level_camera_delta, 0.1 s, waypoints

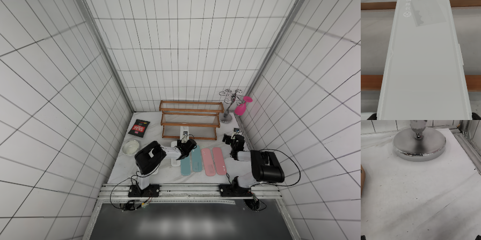R 419 799 509, 17 41 90, 98 1 -19, 93. L 31 821 478, 1 53 84, 100 3 -3, 72. Camera 889, 0 76 65, 100 0 0

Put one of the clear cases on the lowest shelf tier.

R500500500 L511511540498503497478
